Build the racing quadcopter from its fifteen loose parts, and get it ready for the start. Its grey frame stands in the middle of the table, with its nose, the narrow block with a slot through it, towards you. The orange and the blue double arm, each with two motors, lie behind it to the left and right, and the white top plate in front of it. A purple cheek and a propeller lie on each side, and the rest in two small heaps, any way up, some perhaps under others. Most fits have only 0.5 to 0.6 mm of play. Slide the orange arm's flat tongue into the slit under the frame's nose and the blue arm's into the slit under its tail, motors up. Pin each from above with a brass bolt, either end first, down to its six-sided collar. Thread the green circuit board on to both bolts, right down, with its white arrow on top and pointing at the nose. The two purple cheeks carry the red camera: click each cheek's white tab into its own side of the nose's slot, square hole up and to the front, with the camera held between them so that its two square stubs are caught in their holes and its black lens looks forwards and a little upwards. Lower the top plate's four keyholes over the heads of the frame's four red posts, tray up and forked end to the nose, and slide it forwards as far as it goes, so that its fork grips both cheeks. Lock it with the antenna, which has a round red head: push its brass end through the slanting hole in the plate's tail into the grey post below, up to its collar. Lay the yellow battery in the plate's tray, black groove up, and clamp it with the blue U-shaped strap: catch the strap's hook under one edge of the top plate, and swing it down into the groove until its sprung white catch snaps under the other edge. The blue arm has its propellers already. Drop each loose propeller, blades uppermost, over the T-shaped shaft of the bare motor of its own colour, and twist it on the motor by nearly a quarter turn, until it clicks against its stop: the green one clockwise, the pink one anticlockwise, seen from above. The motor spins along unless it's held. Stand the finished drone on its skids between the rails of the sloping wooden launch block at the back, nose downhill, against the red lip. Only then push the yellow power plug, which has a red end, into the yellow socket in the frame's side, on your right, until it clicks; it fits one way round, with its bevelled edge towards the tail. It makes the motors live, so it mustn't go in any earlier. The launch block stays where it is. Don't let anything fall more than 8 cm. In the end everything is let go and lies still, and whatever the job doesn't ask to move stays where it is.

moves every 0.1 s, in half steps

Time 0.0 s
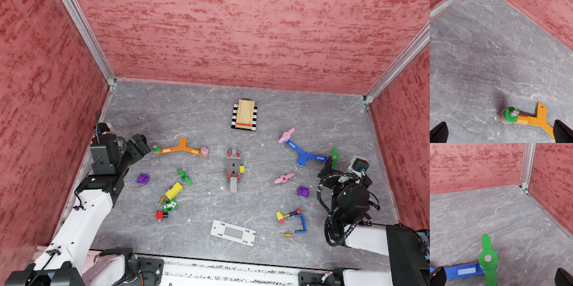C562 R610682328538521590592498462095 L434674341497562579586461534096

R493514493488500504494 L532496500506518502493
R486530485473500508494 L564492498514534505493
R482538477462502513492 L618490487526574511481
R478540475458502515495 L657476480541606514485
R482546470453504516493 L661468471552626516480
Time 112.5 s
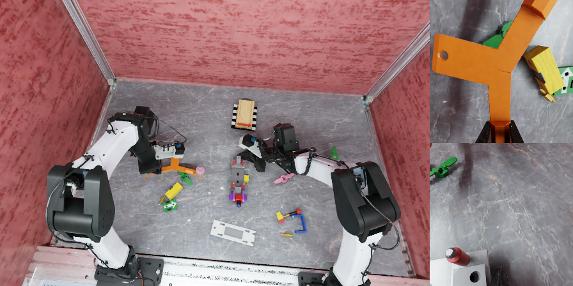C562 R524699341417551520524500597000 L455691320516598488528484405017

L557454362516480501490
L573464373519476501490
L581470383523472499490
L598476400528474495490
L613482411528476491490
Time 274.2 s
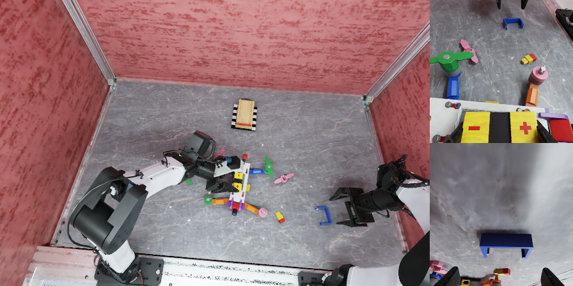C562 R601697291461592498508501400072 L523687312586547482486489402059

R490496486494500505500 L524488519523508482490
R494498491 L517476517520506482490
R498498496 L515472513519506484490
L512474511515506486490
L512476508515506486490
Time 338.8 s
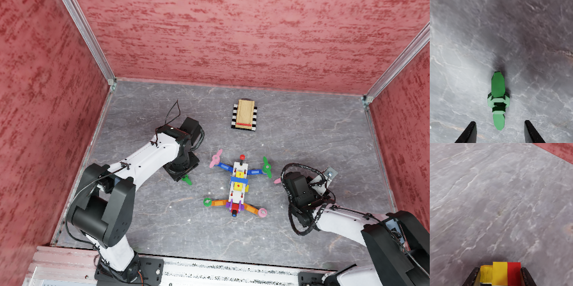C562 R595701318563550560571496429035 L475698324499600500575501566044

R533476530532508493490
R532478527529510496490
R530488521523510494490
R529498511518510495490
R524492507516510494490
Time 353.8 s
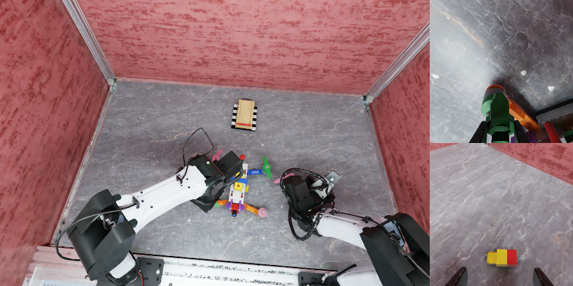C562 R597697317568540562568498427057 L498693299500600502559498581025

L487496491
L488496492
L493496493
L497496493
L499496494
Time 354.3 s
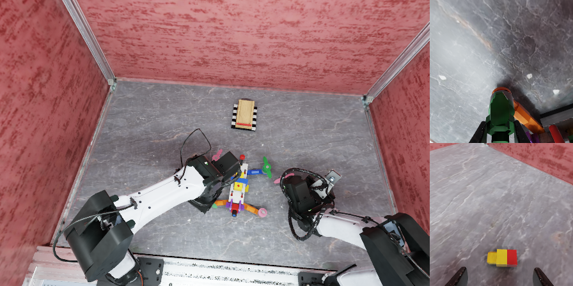C562 R597697317568540562568498427057 L496693298499600500558500582025

L501496498
L503496499
L506496502
L506496502
L505496503
L505498503
L505498503
L505498503
L505498503
L507500500
L510500500502502501490
L510500500
L509500501
L508500503
L508500503
L506500502
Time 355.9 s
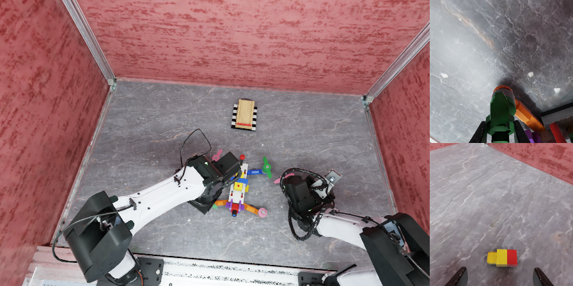C562 R597697317568540562568498427057 L496692298500600500558500582025

L503502502
L500504500
L497506501
L497506501
L497506501
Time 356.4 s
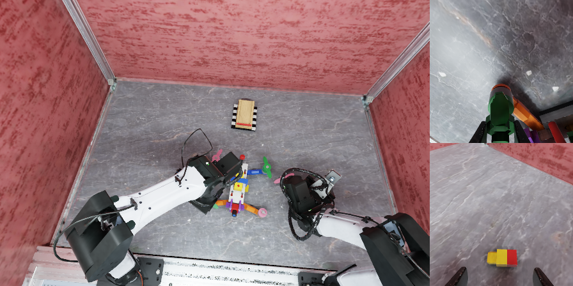C562 R597697317568540562568498427057 L497692298499600500558500582025

L497504501
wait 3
L500502500
L502506501499500497490
L502510501
L503514502
L504518501
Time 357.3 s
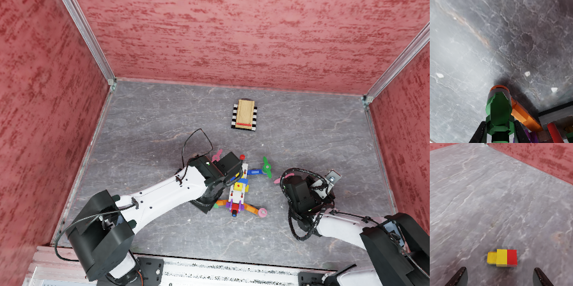C562 R597697317568540562568498427057 L497693298500600501558499582025

L503522499
L499524497
L498528496
L496528495
L493528493
L493528493
L493528493
L493528493
L493528493
L493528493
L493528493
L493528493
L493528493
L493528493
L493528493
L493528493
L493516493
L493504493498500503490
L495494494
L498482499
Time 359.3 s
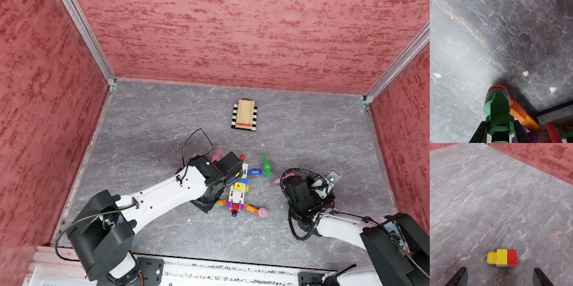C562 R597697317568540562568498427057 L498692299500600501558499582025

L492480490
L489482485
L483486479
L485486483
L484488481
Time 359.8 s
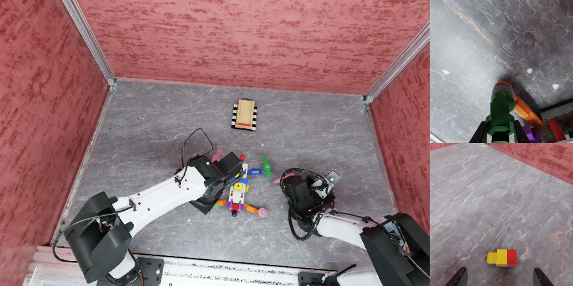C562 R597697317568540562568498427057 L497690297499600501558500582025

L482490480
L480492476
L480492476
L484492481
L487492486
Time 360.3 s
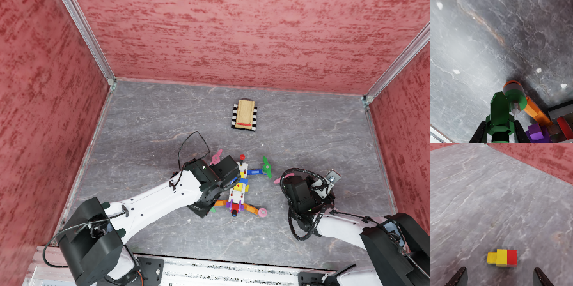C562 R597697317568540562568498427057 L495690295499600500558500582025

L490494490
L491494492
L491494492
L491494492
L495494494
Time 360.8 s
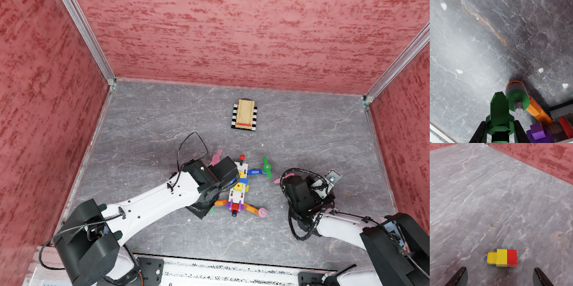C562 R597697317568540562568498427057 L494689294499600501558500582025

L496496495
hold
hold
hold
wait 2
L504502505500526500490
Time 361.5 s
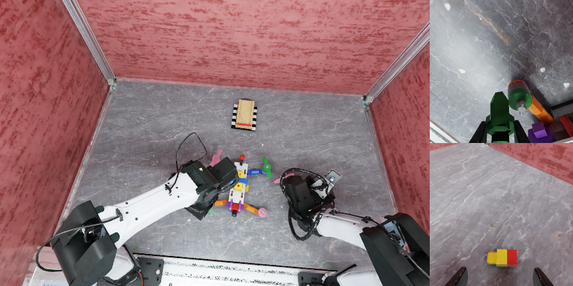C562 R597697317568540562568498427057 L494689293499600501558500581025

L505504511501550498490
L509506516503588499490
L514510519503616499490
L518512523503626499490
L521516526503624499490
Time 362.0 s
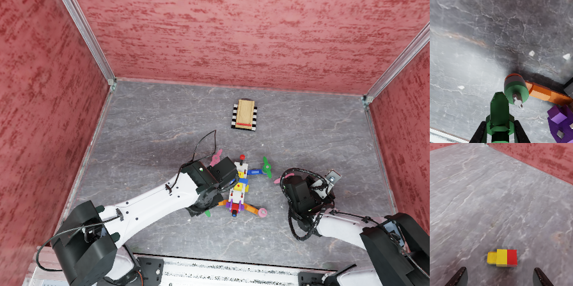C562 R597697317568540562568498427057 L494690294499600501591500540025

L521518526502604501490
L521514529503584499490
L519508528504558498490
L519504528505538496490
L518504527504522498490
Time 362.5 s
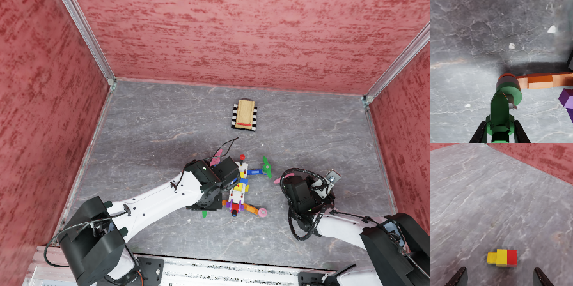C562 R597697317568540562568498427057 L495692295498600501600502499025

L516504526504512498490
L515504525504508498490
L514502522504504498490
L514502522
L511502520
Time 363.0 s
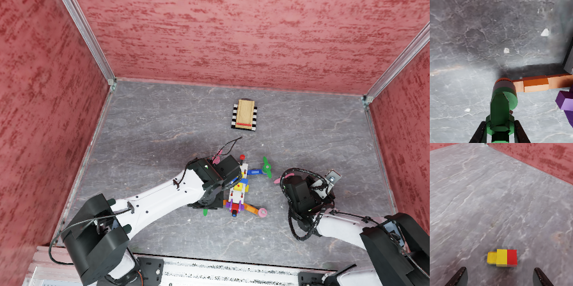C562 R597697317568540562568498427057 L496692296498600501600502495025

L506502512
L504500505
hold
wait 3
L502504501498500496490
L504506505499500494490
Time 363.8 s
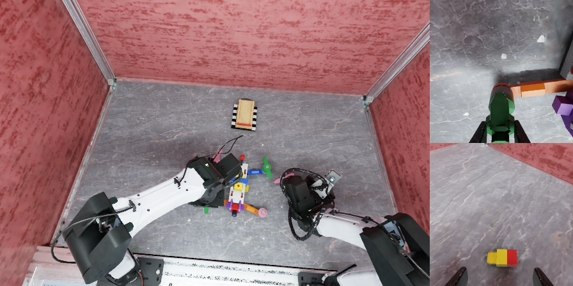C562 R597697317568540562568498427057 L496692298499600503600501495025

L504510505
L504516501
L503520495
L502524494
L496526488493500500490
